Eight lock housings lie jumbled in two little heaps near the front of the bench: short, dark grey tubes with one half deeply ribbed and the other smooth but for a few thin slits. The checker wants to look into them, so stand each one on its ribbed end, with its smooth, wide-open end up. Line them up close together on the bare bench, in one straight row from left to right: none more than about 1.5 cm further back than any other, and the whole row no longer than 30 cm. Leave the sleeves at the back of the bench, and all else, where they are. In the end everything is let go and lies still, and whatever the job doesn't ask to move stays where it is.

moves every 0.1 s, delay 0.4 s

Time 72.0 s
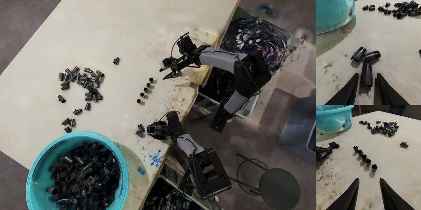C580 R510689325420550467462500593046 L490712250415553501502501600043

L500500499500500500484
L500500499500500500490
L500500498499500500490
L501500498499500500490
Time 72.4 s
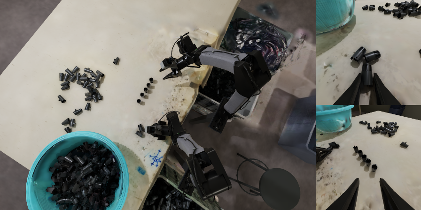C580 R510689325420550467462500593046 L490712251416554502503501600025

L502494495497499498490
L504488492496499497490
L507484490495497492490
L510481487495495488490
L511485492497489479490
L514492492497484471490
L514495498499478463490
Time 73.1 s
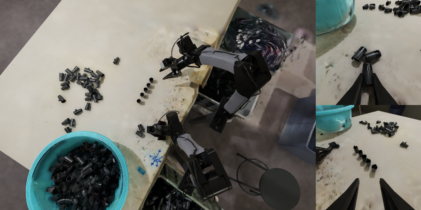C580 R510689325420550467462500593046 L491712250417555500502504600022

L516499501500475458490
L517504506501473454490
L519506509503473452490
L519503515508472450490
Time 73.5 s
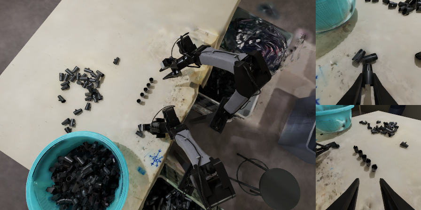C580 R510689325420550467462500593046 L490705253427569495494502600022

L519500520512471449490
L515497529518469447490
L513495536522468446490
L505496539527469448490
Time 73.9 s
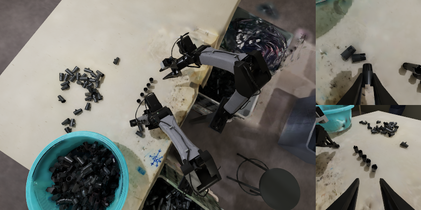C580 R510689325420550467462500593046 L486701264460591490470497595022

L500497540530470451490
L498503532525475461490
L495508527519480470490
L502515517509488481490
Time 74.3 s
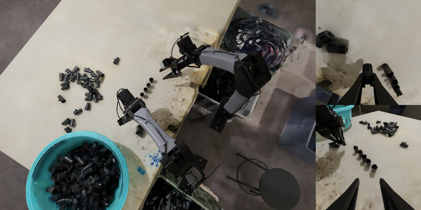C580 R510689325420550467462500593046 L478699277501599510442492581022

L504520511503494490490
L510518505499498493490
L512516502499499493490
L514514501498499493490
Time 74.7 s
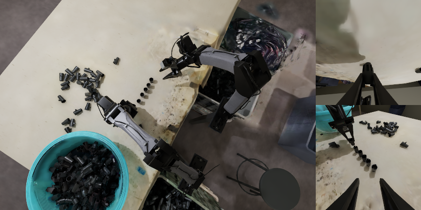C580 R510689325420550467462500593046 L470702285523590537422494562022

L514513500498499493490
L514512500498499493490
L514511500498499493490
L514511500498499493490
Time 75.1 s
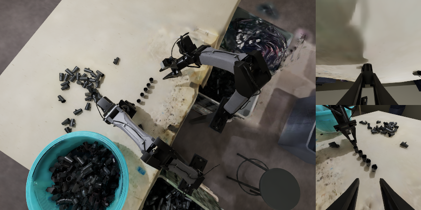C580 R510689325420550467462500593046 L468704286524589539420495560022

L514511500498499493490
L513509501499500493490
L511506502499500495490
L509502502500500496490
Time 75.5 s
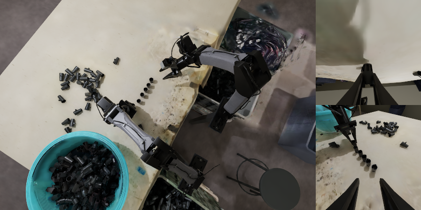C580 R510689325420550467462500593046 L469705286524589539420495560022

L507500501
L505500500
L502500498
L501500498
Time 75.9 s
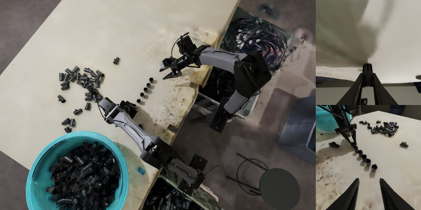C580 R510689325420550467462500593046 L470707286527588538419499559022

L501500498
L501500498
L501500498
L501500498
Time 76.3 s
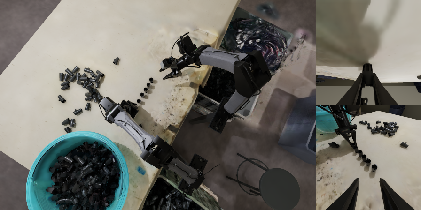C580 R510689325420550467462500593046 L472707287529588539419500559022

L501500498
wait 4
L499500499500500501527
L499500499500500501527
L499500499500500501518
hold
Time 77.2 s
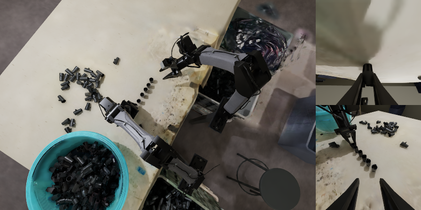C580 R510689325420550467462500593046 L472707287529588538419501559022

L498498501
L498498501
L498498501
L498498501
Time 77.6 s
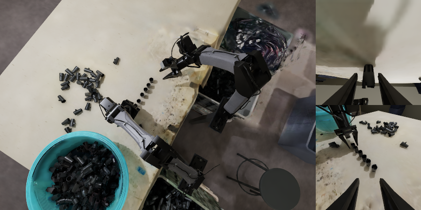C580 R510689325420550467462500593046 L473708286530588538419502559047

L497497501
L496496502
L496496503
L496495503
L497496503
L497496503
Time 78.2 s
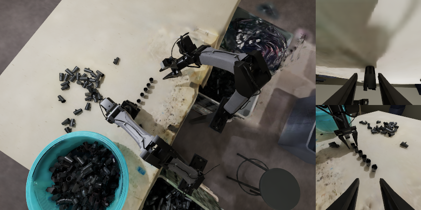C580 R510689325420550467462500593046 L473709286530588537419503559047

L497496503
L498496502
L499496501
L499496501
L499496501
L499496501
L499496501
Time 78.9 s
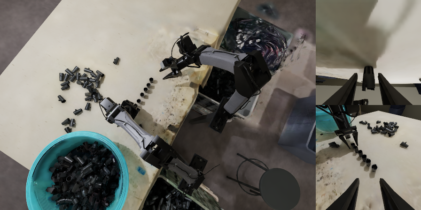C580 R510688325420550467462500593046 L472709286529588538419502559047

L499496501
L499496501
L499496501
L499496501
L499496501
L500497501
L500497500
L500498500
L500498500
L500498500
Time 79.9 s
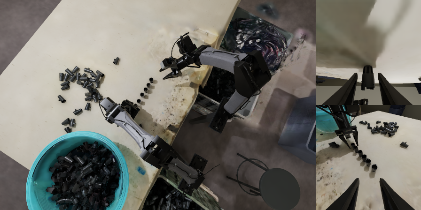C580 R510688325420550467462500593046 L472708286529588538419501559047

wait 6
L502496497499501499500
L502492495498501498500
L501485492498501498500
L501482488497501498500
L496485481492500501500
L490486476488499505500
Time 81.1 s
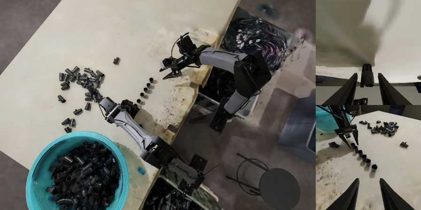C580 R510688325420550467462500593046 L472707287528588539419500559047

L486489463476497517484
L484494450466496526484
L489494442458497534490
L495494443454500539500
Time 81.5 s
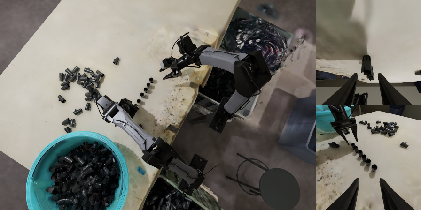C580 R510688325420550467462500593046 L471701286527589537420500560047

L498499455458513540500
L494503465463525540500
L490505474472532537500
L487503482478535535500
